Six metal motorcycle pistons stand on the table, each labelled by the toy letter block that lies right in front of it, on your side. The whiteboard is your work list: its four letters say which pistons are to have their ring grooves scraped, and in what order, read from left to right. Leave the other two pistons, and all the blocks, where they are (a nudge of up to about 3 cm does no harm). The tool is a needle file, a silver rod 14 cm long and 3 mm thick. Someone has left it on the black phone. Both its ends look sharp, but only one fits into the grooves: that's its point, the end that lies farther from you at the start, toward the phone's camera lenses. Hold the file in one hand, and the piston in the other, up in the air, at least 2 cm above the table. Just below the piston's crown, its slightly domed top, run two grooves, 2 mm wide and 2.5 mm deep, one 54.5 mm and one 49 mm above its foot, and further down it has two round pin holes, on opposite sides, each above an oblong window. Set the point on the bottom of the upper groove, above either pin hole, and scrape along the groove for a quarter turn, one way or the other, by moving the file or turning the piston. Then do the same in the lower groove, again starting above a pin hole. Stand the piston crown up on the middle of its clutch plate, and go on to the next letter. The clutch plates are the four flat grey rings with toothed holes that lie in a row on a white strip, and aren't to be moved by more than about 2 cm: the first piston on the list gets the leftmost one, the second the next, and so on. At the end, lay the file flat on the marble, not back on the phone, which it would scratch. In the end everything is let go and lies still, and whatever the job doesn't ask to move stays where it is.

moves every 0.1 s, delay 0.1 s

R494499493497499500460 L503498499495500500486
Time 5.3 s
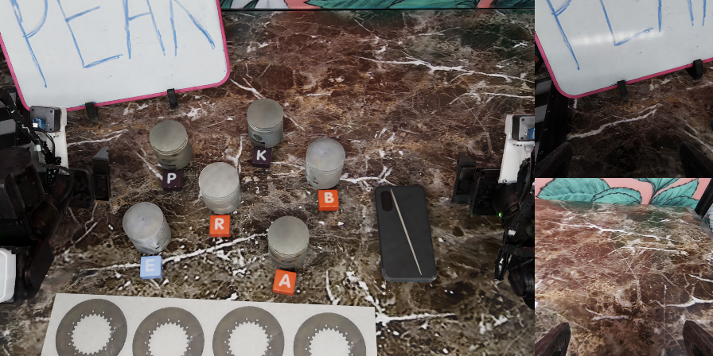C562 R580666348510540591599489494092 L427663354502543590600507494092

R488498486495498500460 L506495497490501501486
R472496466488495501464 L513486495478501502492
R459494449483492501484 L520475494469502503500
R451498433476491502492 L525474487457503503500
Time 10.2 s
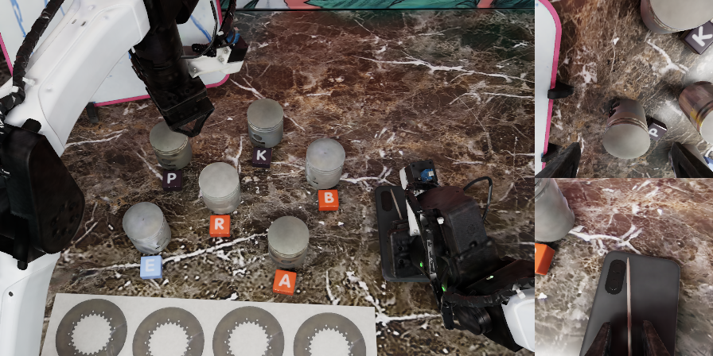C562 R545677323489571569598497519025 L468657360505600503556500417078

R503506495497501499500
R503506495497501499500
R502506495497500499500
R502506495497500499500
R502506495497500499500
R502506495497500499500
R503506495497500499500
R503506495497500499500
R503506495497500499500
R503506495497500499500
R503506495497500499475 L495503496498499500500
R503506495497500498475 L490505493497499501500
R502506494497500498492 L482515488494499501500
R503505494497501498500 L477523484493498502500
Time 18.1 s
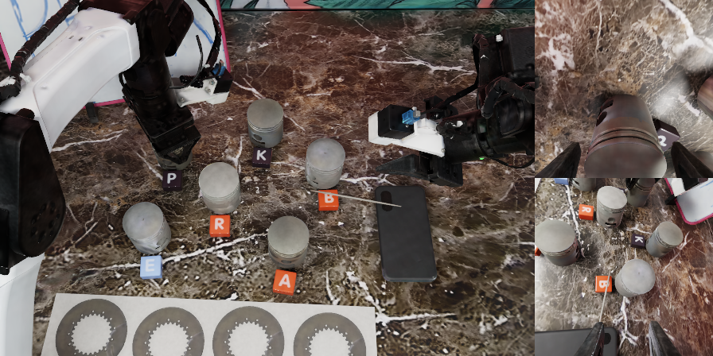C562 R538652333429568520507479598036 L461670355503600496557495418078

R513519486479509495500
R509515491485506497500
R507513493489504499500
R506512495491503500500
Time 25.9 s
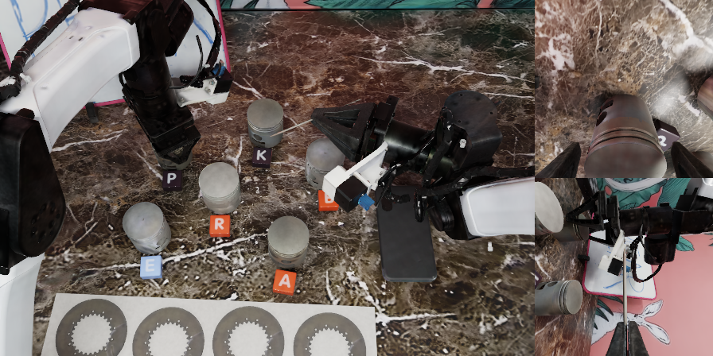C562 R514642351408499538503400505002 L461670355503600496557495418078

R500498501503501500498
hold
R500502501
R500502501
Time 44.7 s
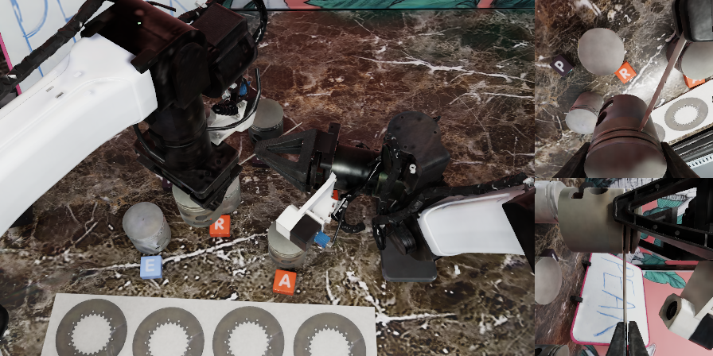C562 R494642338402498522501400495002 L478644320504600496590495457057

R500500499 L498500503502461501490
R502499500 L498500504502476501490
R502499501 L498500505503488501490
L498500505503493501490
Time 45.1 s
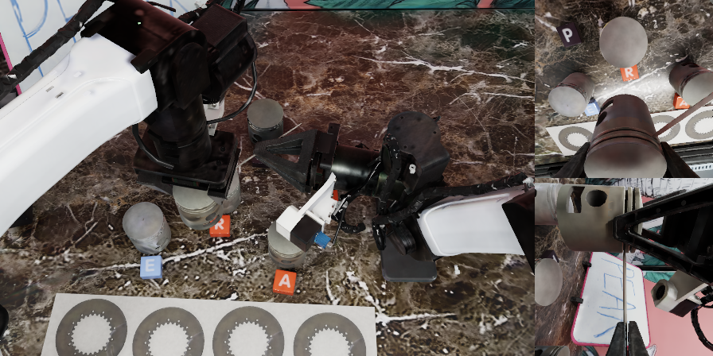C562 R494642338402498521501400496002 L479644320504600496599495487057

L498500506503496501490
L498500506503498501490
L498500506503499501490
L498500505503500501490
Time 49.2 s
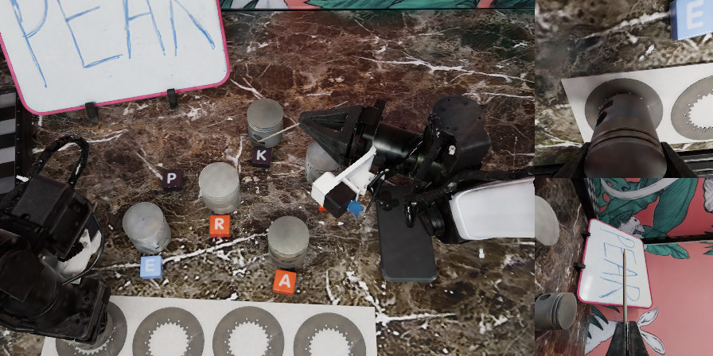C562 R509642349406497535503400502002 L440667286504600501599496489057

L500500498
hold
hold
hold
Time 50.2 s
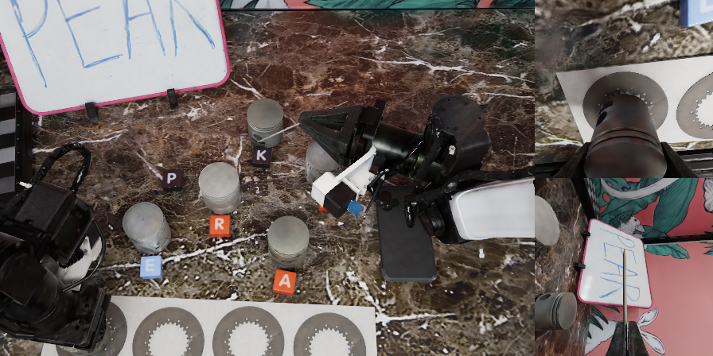C562 R509642349406497535503400502002 L440668284503600498599497489057

L502502504502500499518
L502502504502499499516
L501502503
L501501502
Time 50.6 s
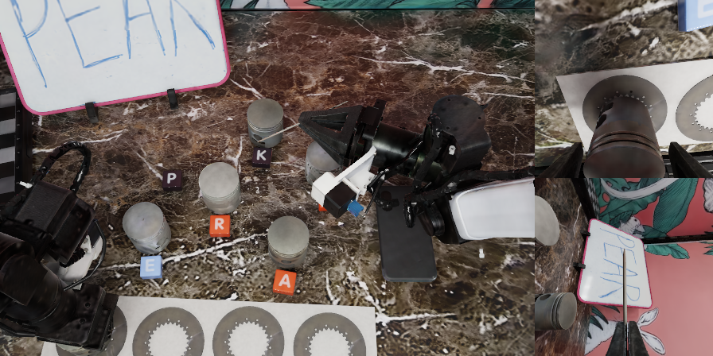C562 R509642349406497535503400502002 L440669285504600500599496489074

hold
hold
hold
L500493500500500500507
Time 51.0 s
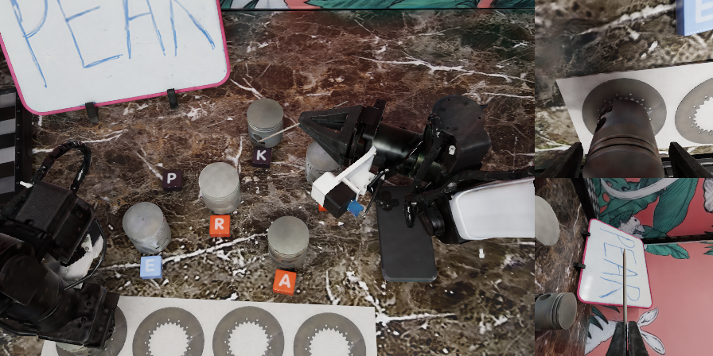C562 R509642349406497535503400502002 L440669286504600501599496489074

L500486500500500500507
L501469502
L502454506
L508455522501498500500
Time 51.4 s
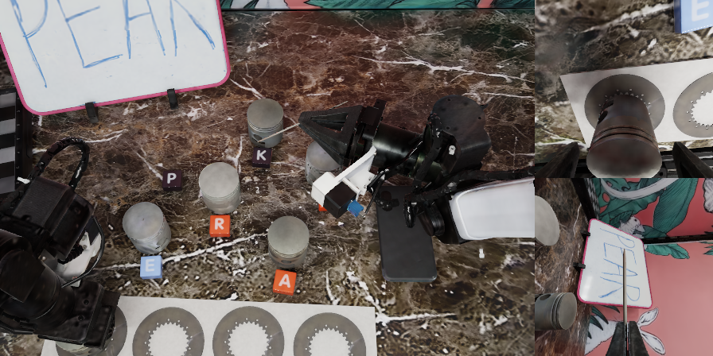C562 R509642349406497535503400502002 L441663287504600501599496489081

L512466532499496500500
L518485546496495501500
L523495558497494501500
L527498567500493500500
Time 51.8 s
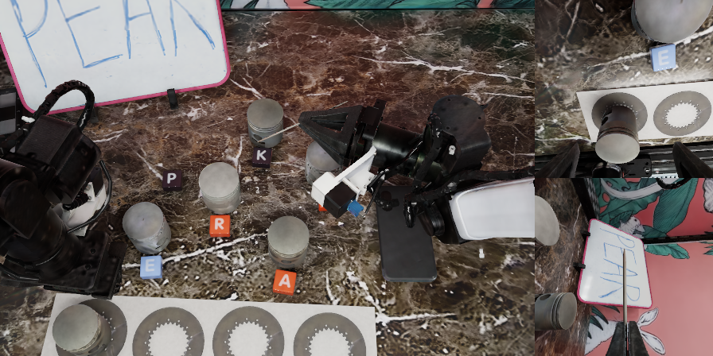C562 R509642349406497535503400502002 L445656300503600498600497493081

L529498573503493499500
L527498566504493499500
L523498557503494499500
L517498539502495499500
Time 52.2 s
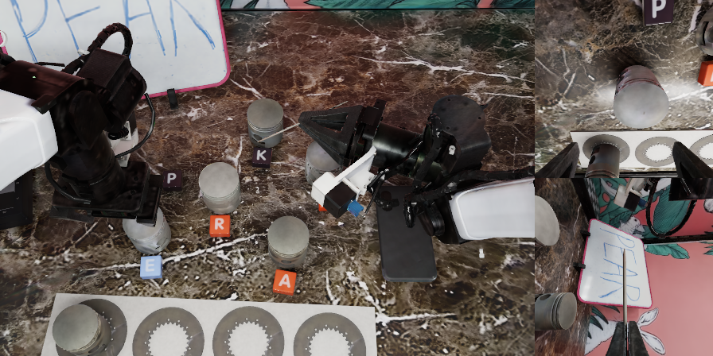C562 R509642349406497535503400502002 L454657322503600499600497499081

L512498526501496500500
L506497512
L504497505
L502497501
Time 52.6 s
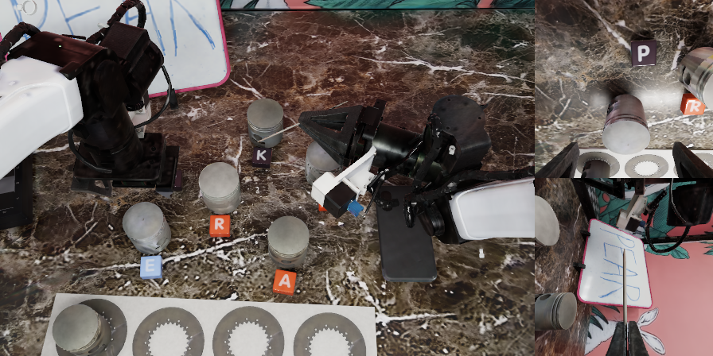C562 R509642349406497535503400502002 L456657328504600501600496502081

L502497501
L502497501
L502497501
L502498501
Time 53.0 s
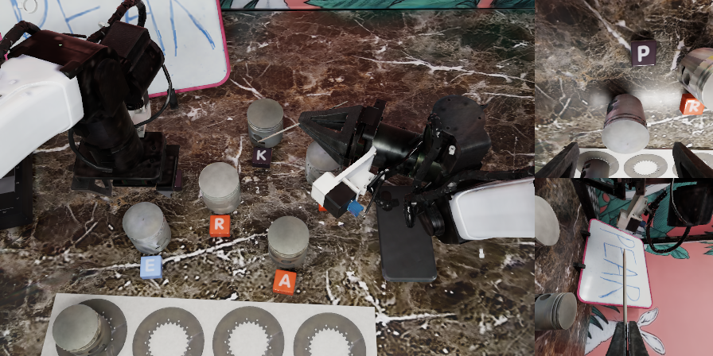C562 R509642349406497535503400502002 L457657329504600501600496502081

hold
hold
hold
hold
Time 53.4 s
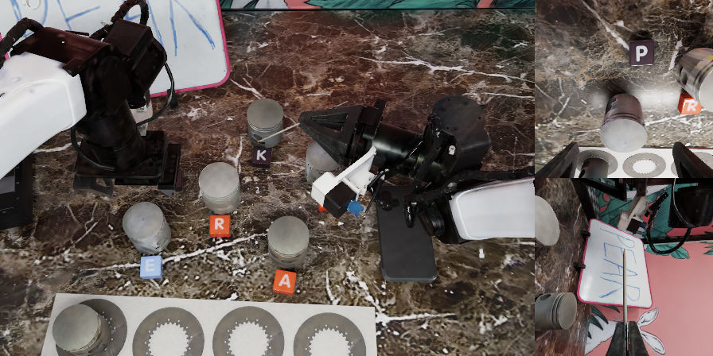C562 R509642349406497535503400502002 L457657328504600500600496503081

hold
L499502496
L499505490
L498516482500499500500
L497525475
L498524483503498499500
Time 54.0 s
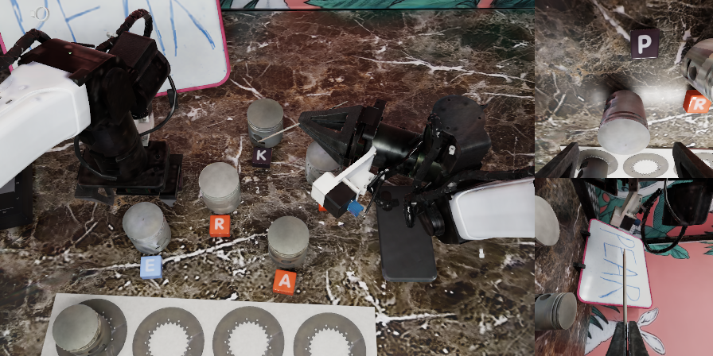C562 R509642349406497535503400502002 L456663323502600495600498503081

L501521495505498498500
L503514506507499497500
L502511506506499498500
L501506504505500498500
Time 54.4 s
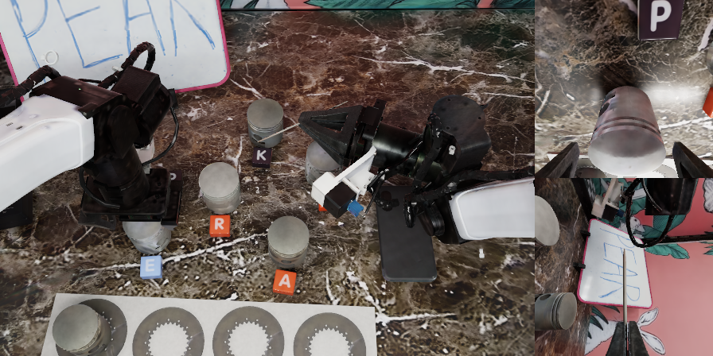C562 R509642349406497535503400502002 L456669321503600497600497504081

L500503502503500499500
hold
hold
hold
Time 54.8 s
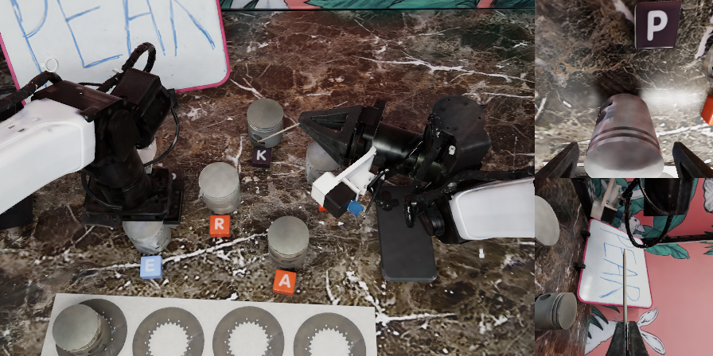C562 R509642349406497535503400502002 L457669322503600499600497504081

hold
hold
hold
L499497500
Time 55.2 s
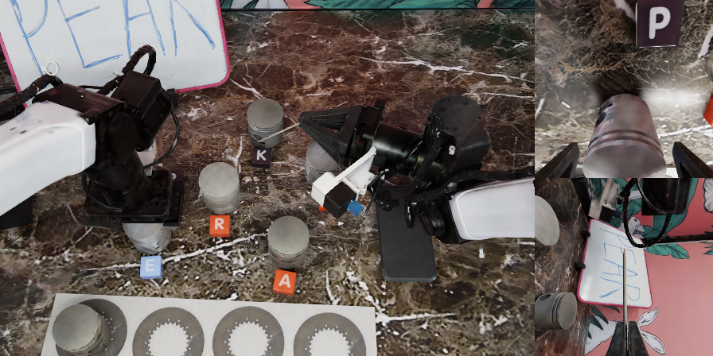C562 R509642349406497535503400502002 L456670321503600499600497504081

L500497501
L500498501
hold
hold
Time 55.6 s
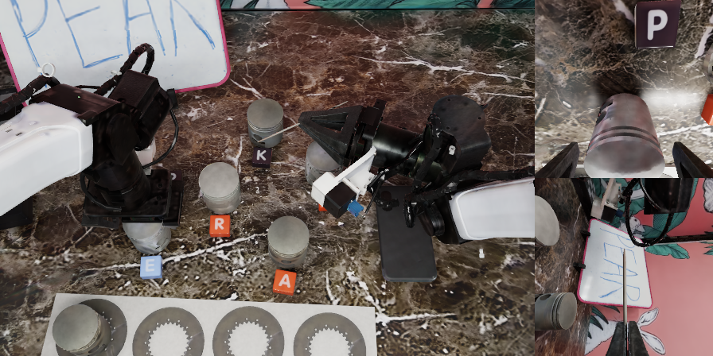C562 R509642349406497535503400502002 L457669322504600500600496504081

hold
L499500500500500500460
L500500500500500500460
L500500500500500500460
L500500499500500500460
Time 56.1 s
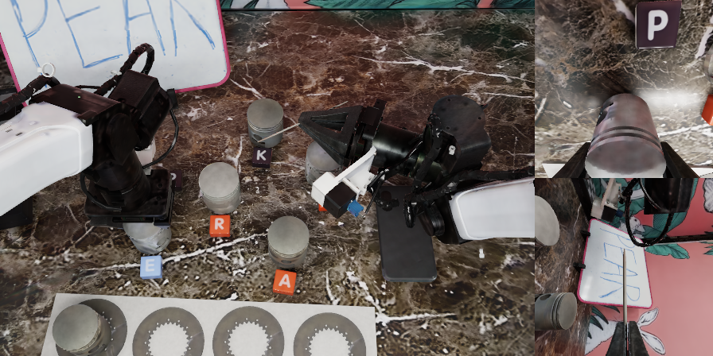C562 R509642349406497535503400502002 L457669322504600500600496504058

L500500500500500500460
L500500499500500500460
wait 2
L500493500
L500485500
L500464500
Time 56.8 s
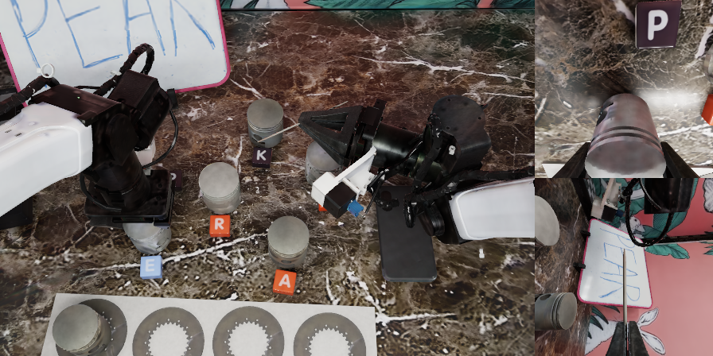C562 R509642349406497535503400502002 L456669321503600499600497504058

L501443502501502499490
L506434503502513499490
L509437499501523499490
L512456492498537501490
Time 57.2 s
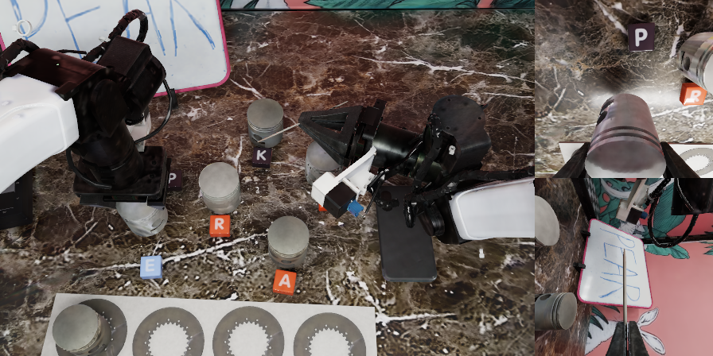C562 R509642349406497535503400502002 L458652324505600504600495496058

L514471489496546502490
L515484491496551503490
L516490495496554502490
L518497499497555502490
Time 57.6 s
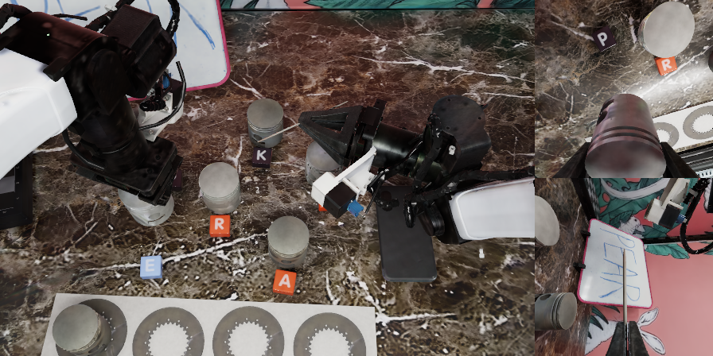C562 R509642349406497535503400502002 L463644321505600500588496453058

L519501500497556502490
L520501501498557501490
L520500502499557500490
L521499503499557500490
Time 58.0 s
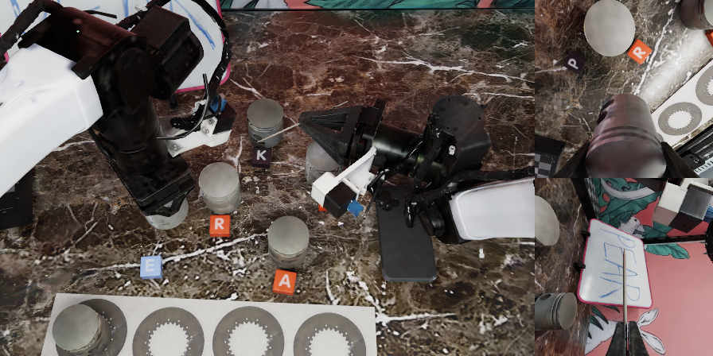C562 R509642349406497535503400502002 L467644320503600497552496414058

L521500503499557500490
R494500495500498500498 L522500503499555500490
R487500490500496500498 L521501502498554500490
R475500480500492500498 L517501502498546500490
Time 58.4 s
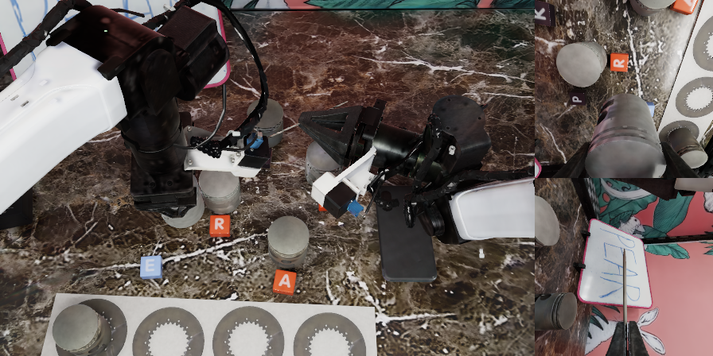C562 R509642349406498535503400502002 L472644320500600496501496400058

R462500471500489500498 L515501502498539500490
R465500472500489500498 L511501501498529500490
R474500478500492500498 L510501501498521500490
R489500490500496500498 L508501501498514500490
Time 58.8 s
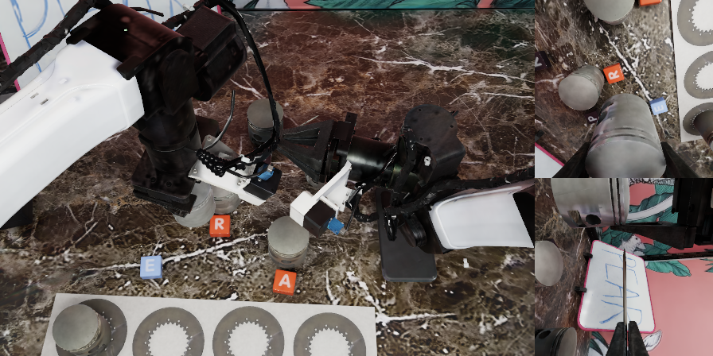C562 R498642341403498524503400503002 L474644320499600496470496405058

R495500496 L506501501498508499490
R497500497 L505501501498505499490
R497500497 L505501501498503499490
R497500498 L505501501498502499490
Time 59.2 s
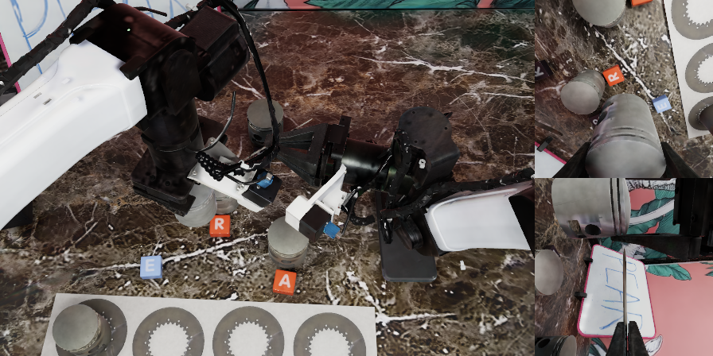C562 R498642340403498524503400503002 L475644321499600496465496406058

R497500498 L505501500
R497500498 L504501499
R497500498 L503500498
R498500499 L502500498
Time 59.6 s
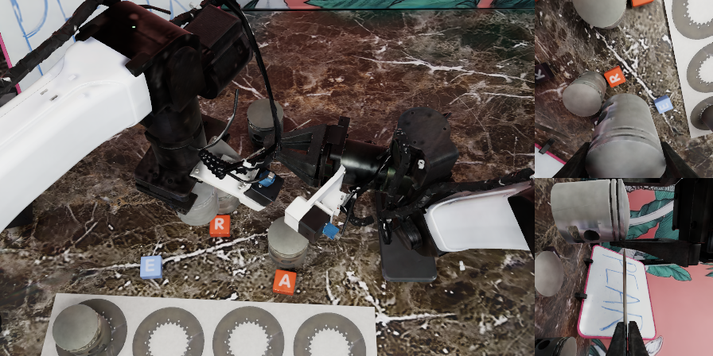C562 R497642340403498523503400503002 L475644321499600495464495407058

L502500499
hold
hold
hold
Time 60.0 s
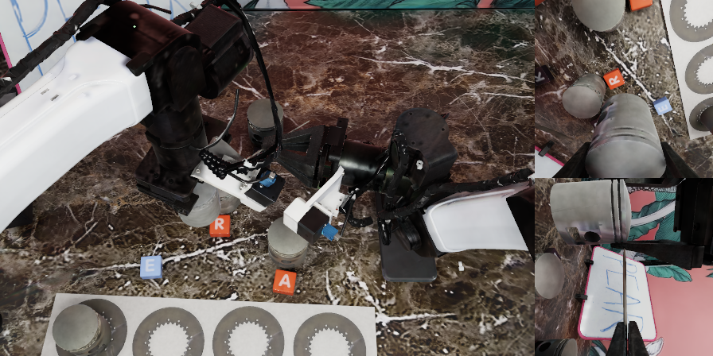C562 R497642340403498523503400503002 L476644321499600495464495407058

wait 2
R498499498502500499498
R496499496504499499498
R494498495504498499498
R493498494503498499498
R493498494
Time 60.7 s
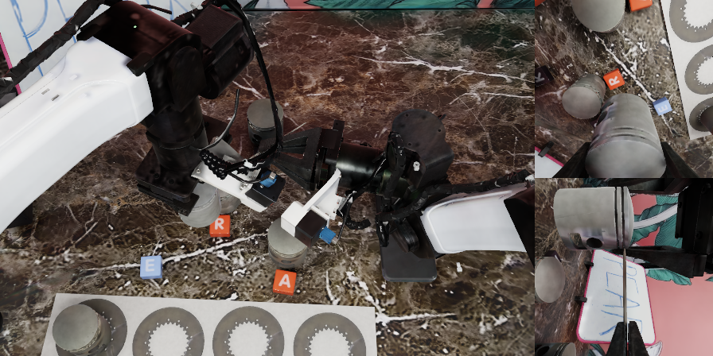C562 R495643338402498521502400501002 L476644321499600495464495407058

R493497494502498500498
R496496497504499500498
R497496498507499499498
R498496498506500499498 L501500502
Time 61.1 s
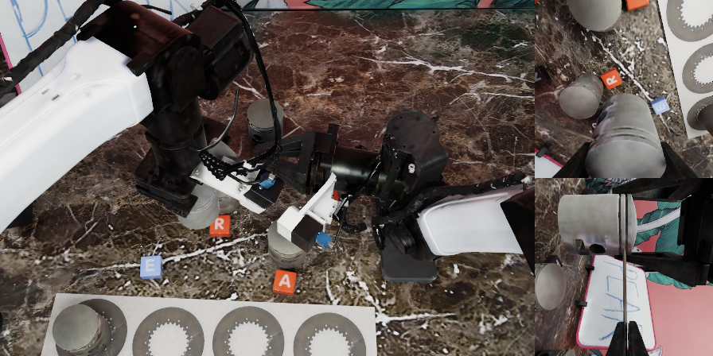C562 R494643337402499520501400499002 L475644320499600494464494407058

R498496498505500500498 L501500502
R498496499498500501498 L502500502
R498496498492500502498 L501500502
R498496498492500502498 L501500502
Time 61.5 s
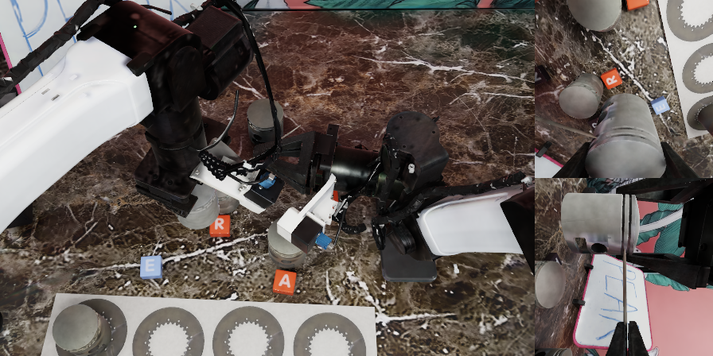C562 R494643337402499520501400499002 L475644320499600494464494407058

R498496498494500502498
R499495500499500501498
R500495501503500501498
R500495500504500501498
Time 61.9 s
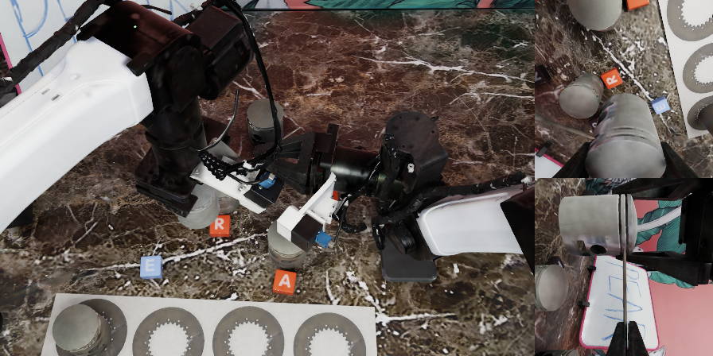C562 R494643337402499520501400503002 L475644320499600494464494407058

R500495500504500501498
R500495500503500501498
R500495500
R500495500
